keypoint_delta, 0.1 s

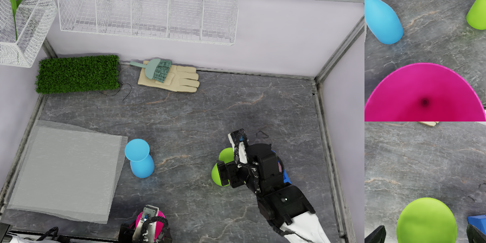R 165 723 260, -23 72 66, 94 -2 35, 90. L -69 781 77, 20 72 66, 96 0 -29, 91. Camera 913, 2 88 47, 100 -2 0

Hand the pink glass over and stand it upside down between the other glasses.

R505490488493493506502493509 L502502503496501503495499499
